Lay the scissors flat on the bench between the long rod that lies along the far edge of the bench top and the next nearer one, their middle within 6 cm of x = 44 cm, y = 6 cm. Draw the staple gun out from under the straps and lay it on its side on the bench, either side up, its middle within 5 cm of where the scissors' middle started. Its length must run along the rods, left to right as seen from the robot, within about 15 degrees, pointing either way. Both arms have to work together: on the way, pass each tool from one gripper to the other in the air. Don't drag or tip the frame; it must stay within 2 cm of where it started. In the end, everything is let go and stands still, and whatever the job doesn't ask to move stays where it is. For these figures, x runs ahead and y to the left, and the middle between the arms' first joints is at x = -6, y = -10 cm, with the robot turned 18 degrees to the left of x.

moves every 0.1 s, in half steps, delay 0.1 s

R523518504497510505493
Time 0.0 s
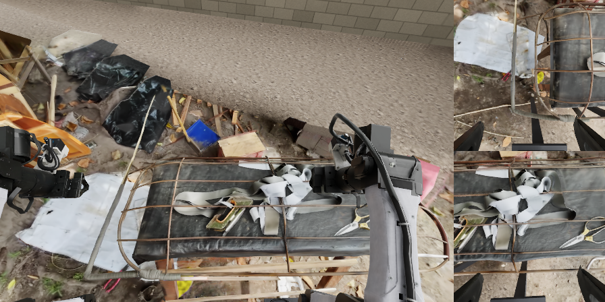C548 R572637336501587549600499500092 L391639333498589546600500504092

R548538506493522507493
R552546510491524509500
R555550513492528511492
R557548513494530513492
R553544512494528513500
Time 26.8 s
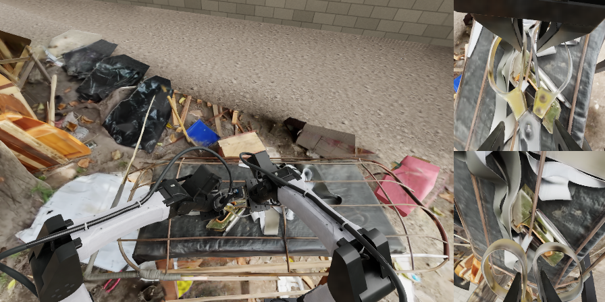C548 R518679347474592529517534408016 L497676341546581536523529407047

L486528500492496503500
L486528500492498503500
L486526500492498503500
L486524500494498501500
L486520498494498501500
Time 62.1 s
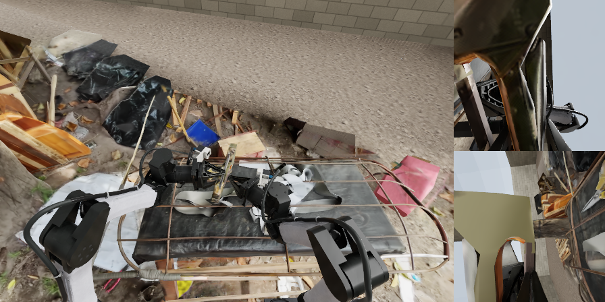C548 R503665362426504567497600491000 L499652354600499498499400493033

R493502497 L507500483498508500468
R493500497 L507500483498508500490
R493500495 L507500483498508500490
R493502497 L507500483498508500490
R493502497 L507500483498508500490
R493502495 L507500483498508500490
R493502497 L507500483498508500490
R493502497 L507500483498508500490
R493502495 L507500483498508500490
R493502495 L507500483498508500490
R493502497 L507500483498508500490
R493502497 L507500483498508500490
R493502497 L507500483498508500490
R493502495 L507500483498508500490
R502502489498496500515 L507500483498508500490
R510502486500496500515 L507500483498508500490
R513500482500496502511 L507502483498508500490
R513496482 L505506483496508503490
R517496481500496502515 L506504485496506503490
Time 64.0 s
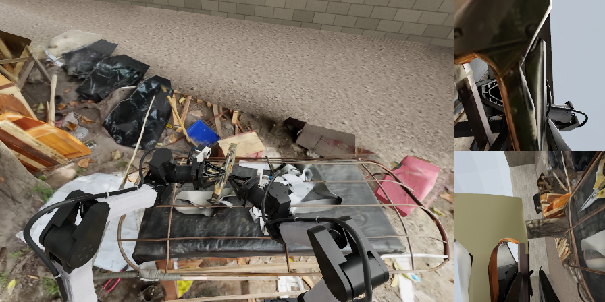C548 R503666361426505567497599490014 L499652353600499497499400492033

R521496480500498500515 L506504489496504503490
R523492478502498502508 L505502491
R531496479 L489498518500492500490
R530500485 L475498545502480500490
R530498487 L473498549502478500490
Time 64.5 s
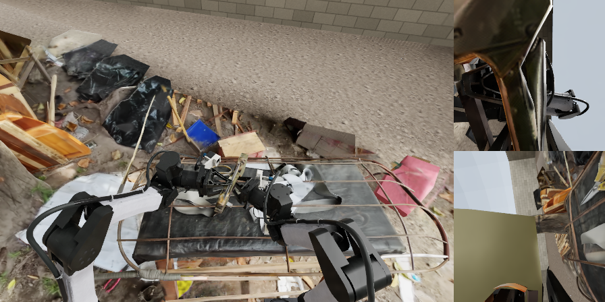C548 R503665359423504564497599490029 L504653344599500484499400495033

R529504489 L480498542502482498490
R529506491 L490496528502486498490
R527506492 L498496512502492500490
R527506492
R519504495
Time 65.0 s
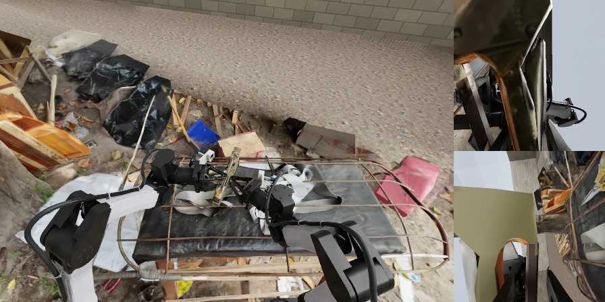C548 R505665358424504565497600491029 L501653350600500492500400495033

R512502496 L502496498
R506502497 L501496496
L501496496
L501496496
L501496496
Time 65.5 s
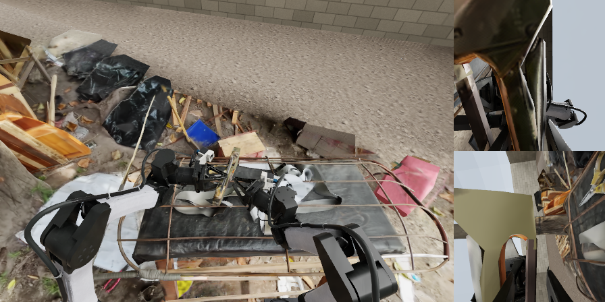C548 R506665357424504565497599491029 L501653350600500493500400495033

L501496496
L500496498
hold
R493500507 L500496498
R486500512500498502500 L500496498
R486500512
R481504517
R479504522500498500500 L500496500
R476498524
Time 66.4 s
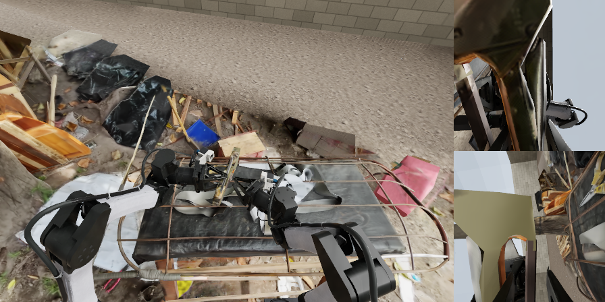C548 R506666358424503565496599491029 L501653350600500493500400495033

R471496523502496502500
R469496521503496504500
R469498521
R473500519
R481496517
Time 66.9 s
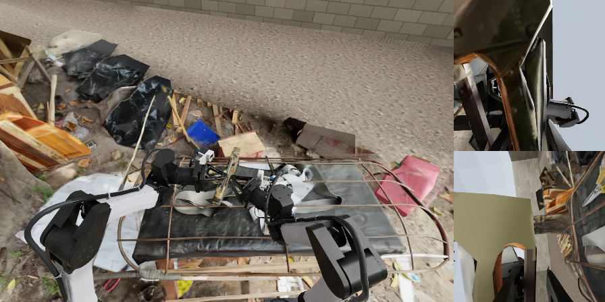C548 R504666360423502564495599491029 L501653350600500493500400495033

R484496515
R484496515
R484496515
R484496515
R489498510
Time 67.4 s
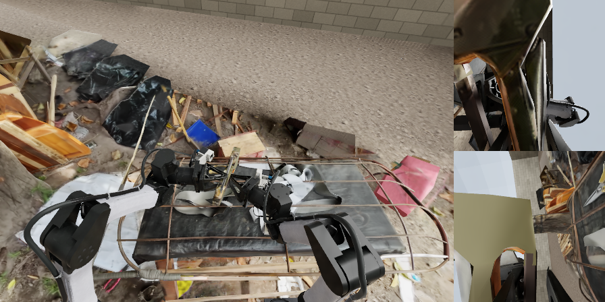C548 R502666361423501564495599492029 L501653350600500493500400495033

R495502507
R499502504
hold
hold
R500500500500498500470
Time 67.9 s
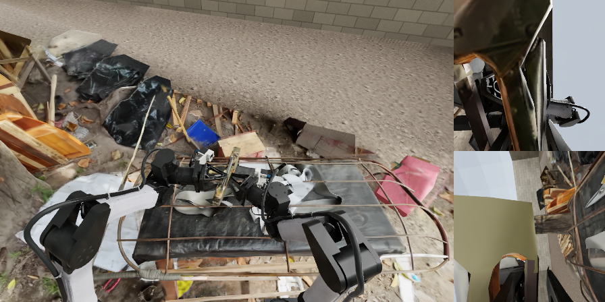C548 R502666362423501564495600492029 L501653350600500493500400495033

R500500500500498500470
R500500498502498500488
R500500498504498497488
R500502498504498497488
hold
hold
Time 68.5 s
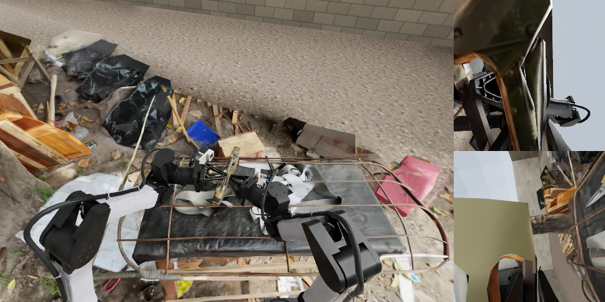C548 R501666362423501564493599490013 L501652350600500493500400494033

hold
hold
R500498500 L500502500498500498506
R500494500 L500506500
R500492498 L500508500498500500524
R501494496 L500514500496500501524
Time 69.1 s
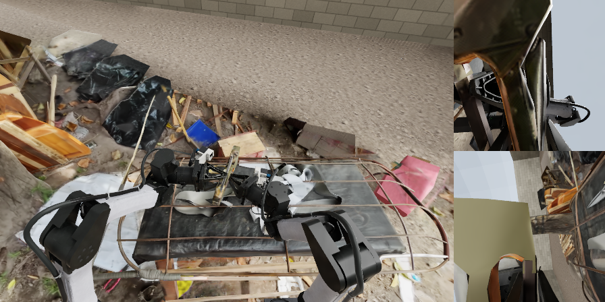C548 R501665363423501564494599492013 L501652351600499494499400492038

R499490496 L498518500496500501514
R499484496 L496526501494500503500
R499484496 L486528502494500503500
R499484496 L476528502494500503500
R503484493 L458530501494500503500
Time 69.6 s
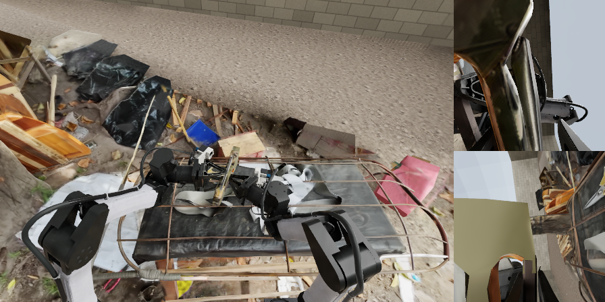C548 R501666363423502564496600491013 L500650350600498493498400492058

R507486495498500500490 L440532504494500503500
R529492491491506497490 L416532507493498505500
R551492492489514494490 L399530516493494505500
R582494493484522490490 L390526520494492503500
R602496490482526487490 L395536515490494504500
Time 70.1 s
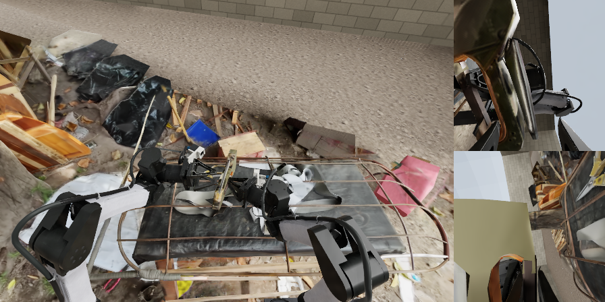C548 R503670360422513561502598482012 L489646351600496492495401486058

R581462489497522492490 L433588499471504511500
R571428489509516494490 L456620501458508515500
R571428487509514492490 L462616502458506515500
R569440489505514493490 L464610504461504512500
R572440492505514491490 L476606504463502510500
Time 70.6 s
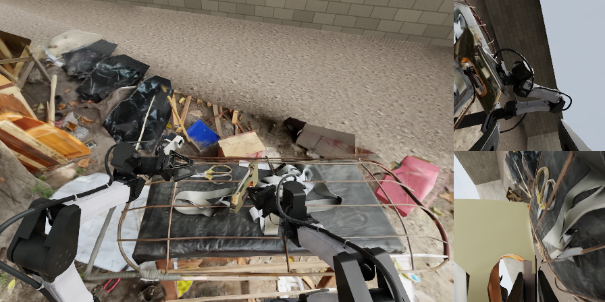C548 R521678356436537567511591460013 L476640352600495493494403478058

R574438492502514489490 L486602502463502510500
R567430499507512491490 L492602503461502510500
R567414512513512490490 L495602505463502510500
R569410513514512488490 L495602507463500510500
R567414513515510490490 L495602507463500510500
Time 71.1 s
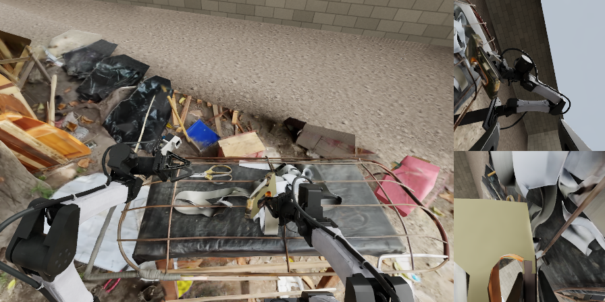C548 R537684349448558563516579441013 L474641351600496492494403478058

R571422513512510486490 L495592509467500507500
R573428511508512485490 L497572509477500506500
R567430512510510486490 L499550506483500505500
R571434513508512485490 L500522502492500501500
R577440510505512483490 L500506502
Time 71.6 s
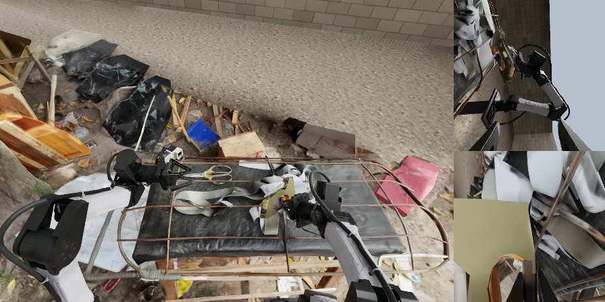C548 R553684346462571559519569430013 L473652352600499493498400493058

R571446511504512485490 L500506502
R575454512501512484490 L500504500
R579460510497514482490
R575462510497514484490
R581464509497516482490
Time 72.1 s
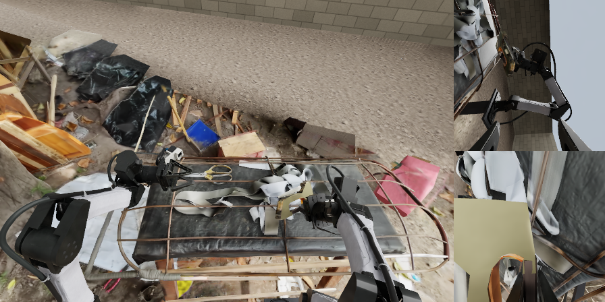C548 R568685342476582551521556420012 L473653352600498493498400494058

R584466507495516481490
R578466508497516482490
R582468507495516481490
R586470504493518479490
R582472505495518481490
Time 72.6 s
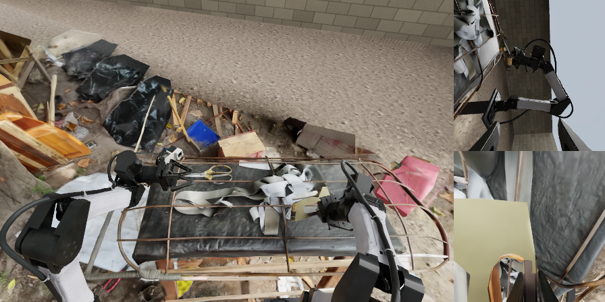C548 R583687339490591540520541411012 L473653352600498493498400494058

R587474502493520479490
R591476498490522477490
R587476500490522477490
R593476497490522475490
R596478495488524476490
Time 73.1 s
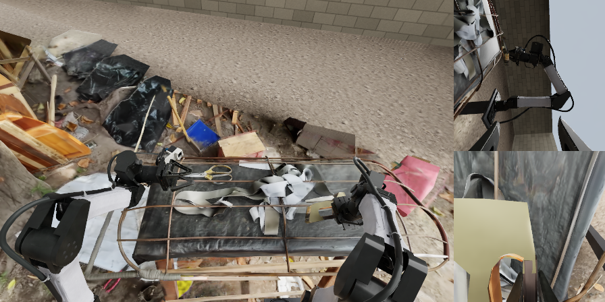C548 R598689336504596527517526405012 L473653352600498493498400494058

R592476493488522476490
R596478491486524474490
R599478488485524472490
R595478489487524472490
R587480486487524472490
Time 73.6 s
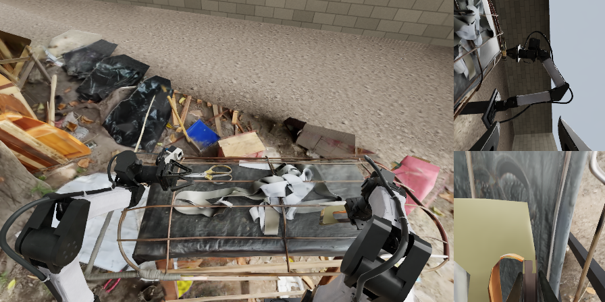C548 R613692333516598511511510401012 L473653352600498493498400494058

R577482490490522475490
R570482493492520477490
R562478494496518478490
R552478498501516480490
R547478501503516479490
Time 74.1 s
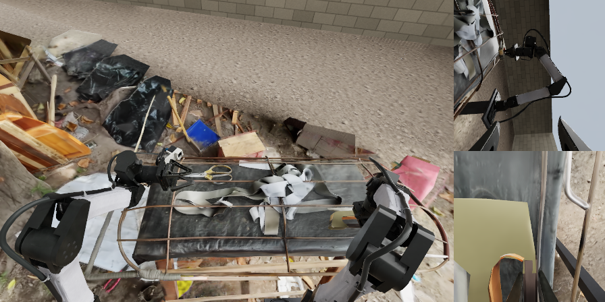C548 R622696330523597499505498400012 L473653352600498493498400494058

R543480505505514481490
R539482502505514483490
R536484500503514483490
R534486497504516485490
R530488495502516486490
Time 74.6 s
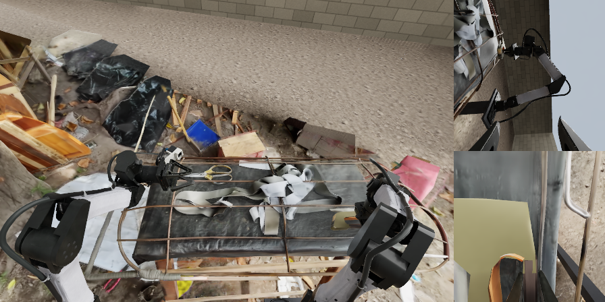C548 R625698331527596498504497400012 L473653352600498493498400494058

R528484496504514485490
R525480494504514487490
R521478495504514487490
R521480493502514489490
R519480493502514489490
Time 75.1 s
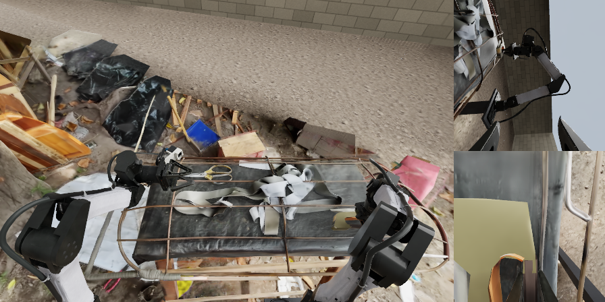C548 R626699331528596498504497400012 L473653352600498493498400494058

R519478493502514489490
R519480495504512489490
R516480497505510491490
R510482500505508493490
R507482503505504495490
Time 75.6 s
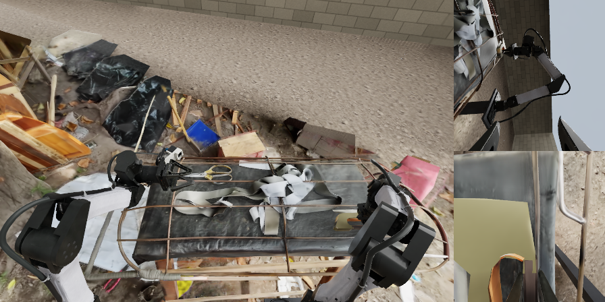C548 R628699330531595496499496400012 L473653352600498493498400494058

R503484506505502495490
R503484506
R503484506
R501488504
R501492504
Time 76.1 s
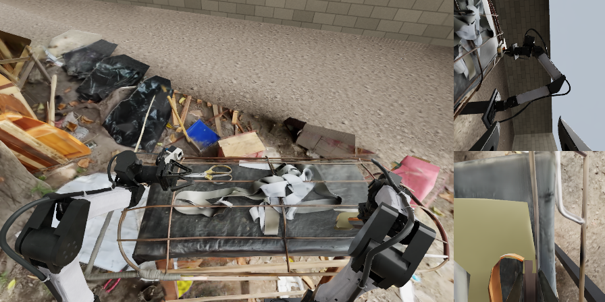C548 R629698330532595497497497400012 L473653352600498493498400494058

hold
hold
hold
R500522500498500502490
R500540498
R497550496494502503490
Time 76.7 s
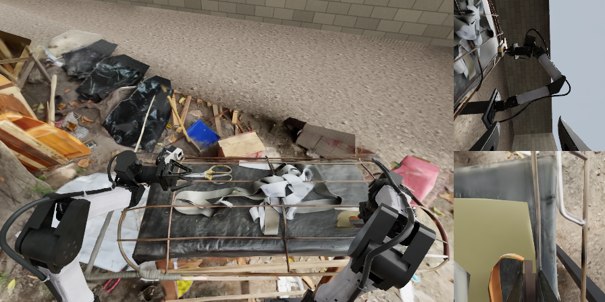C548 R630697331534594499497500400012 L473653352600498493498400494058

R492566489491502508490
R489576484487502510490
R487576484487502510490
R485574484487500510490
R485570484487500510490
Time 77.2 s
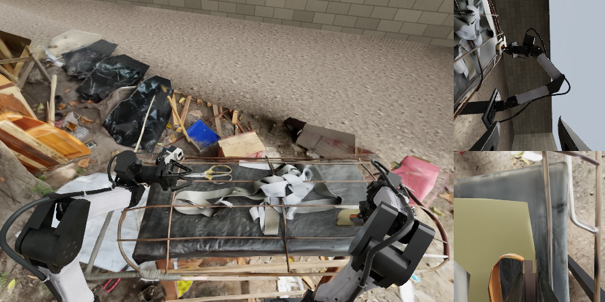C548 R632700333537593502497503400012 L473653352600498493498400494058

R488568486489500510490
R485564482487500510490
R485562484489498510490
R486562488489496510490
R486560488489496510490
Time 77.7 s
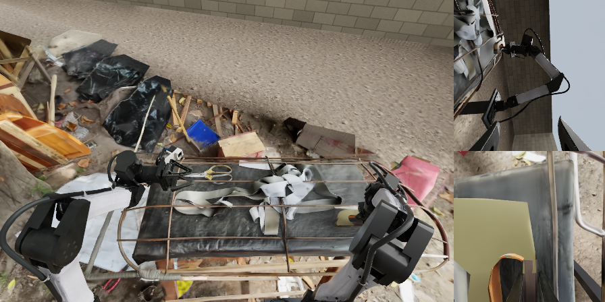C548 R633702335538592504497505400012 L473653352600498493498400494058

R481558483487498510490
R481556481486498512490
R480554479486498512490
R483552481487498510490
R483550481487498510490
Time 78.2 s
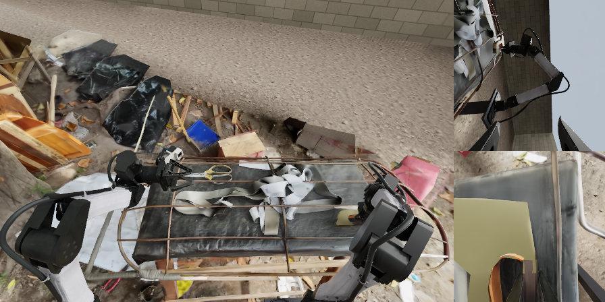C548 R633704335538592504497505400012 L473653352600498493498400494058

R483544482489498510490
R488528488493498507490
R495510495
R498504498
R496504499
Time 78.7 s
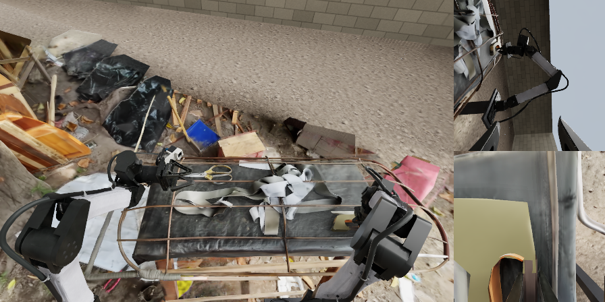C548 R632709333535594499497501400012 L473653352600498493498400494058

R496504499
R496504499
R496504499
R496504499
R496504499
R498502498
R498502498
R496502499
R496504499498500500514
R498504498498500500512
R500502498500500500510
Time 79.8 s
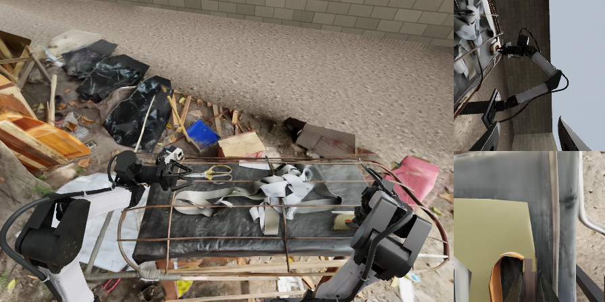C548 R632709333535594500498501400019 L473653352600498493498400494058

hold
R502492502502500500500
R505484507504500497500
R508464513505500495500
R513448516509500492500
R516422522511500490500
R519400529513500490500
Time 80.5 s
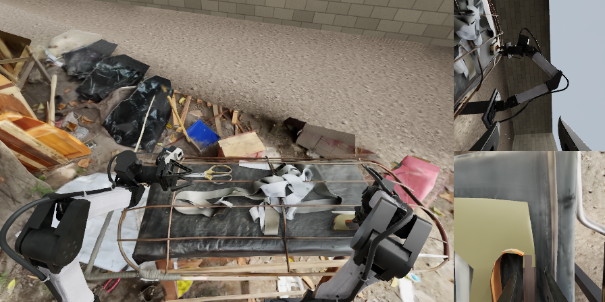C548 R632707333535594500498501400024 L473653352600498493498400494058

R515386530515500490500
R509382529515498490500
R500378524513498490512
R494376525511498492512
R490410516505500495514
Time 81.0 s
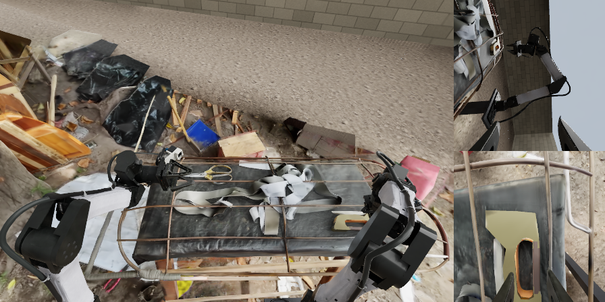C548 R632689335538593503498504400033 L473653352600498493498400494058

R491444506504502497509
R487472496500502500505
R489478496498504502500
R489476496498504500500
R492474499500504500500
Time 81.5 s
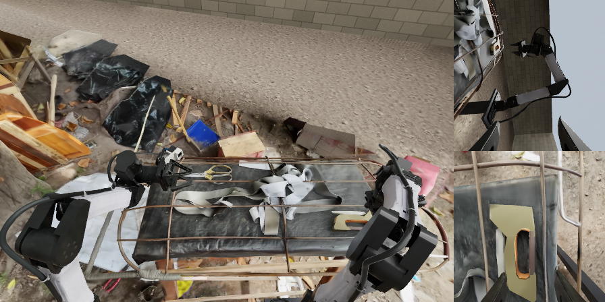C548 R630683333535594501499501400044 L473653352600498493498400494058

R492476499500504500500
R494476503
R499476506504504497500
R501476508505504495500
R502476510505502495500
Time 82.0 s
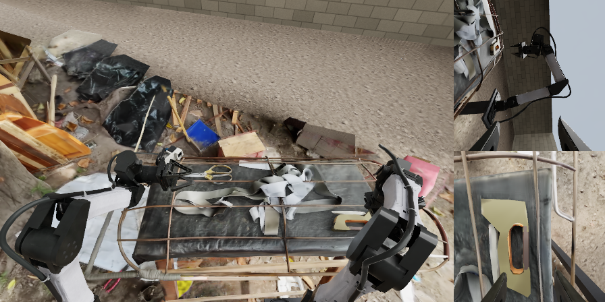C548 R628683332533595497499498400044 L473653352600498493498400494058

R502476510505502495500
R502476510505502495500
R501478508505502495500
R501484506
R502490502
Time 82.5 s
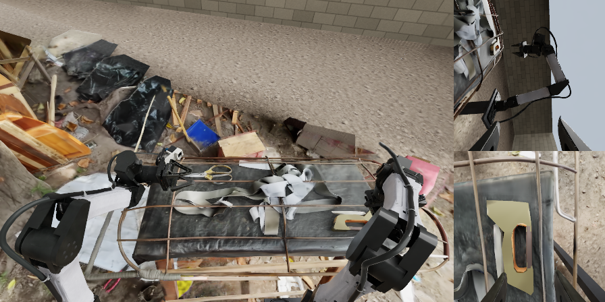C548 R628681333534594499498500400044 L473653352600498493498400494058

R502496500
hold
hold
hold
hold
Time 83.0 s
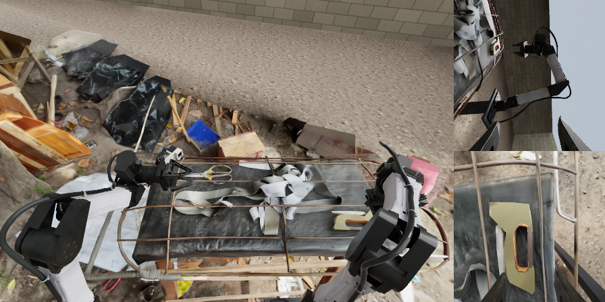C548 R628680333535594500498501400044 L473653352600498493498400494058

hold
hold
hold
hold
hold
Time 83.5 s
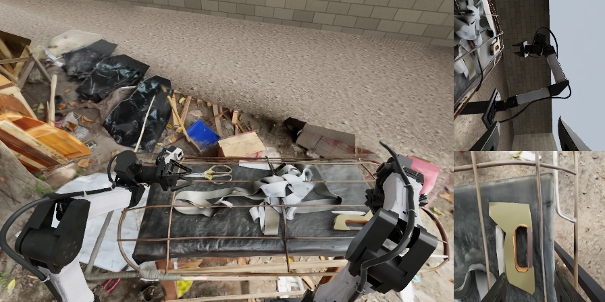C548 R628680333535594500498501400044 L473653352600498493498400494058

hold
hold
hold
hold
hold
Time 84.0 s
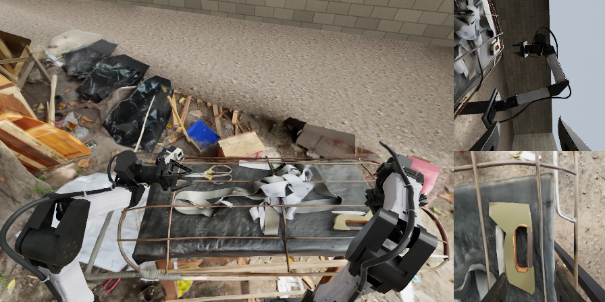C548 R628680333535594500498501400044 L473653352600498493498400494058

done
